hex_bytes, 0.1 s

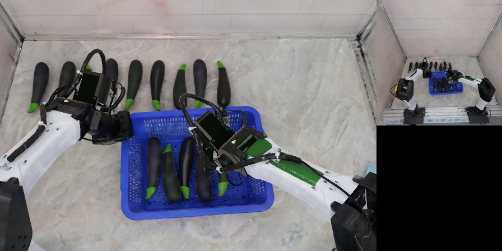R 83 801 298, 0 94 34, -100 3 -9, 39. L -159 785 355, 35 91 23, -93 37 -6, 13. Camera 883, 0 90 43, 100 0 0

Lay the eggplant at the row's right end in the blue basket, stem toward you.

7F47FB7F8800800800A6E800800800800800800ECD
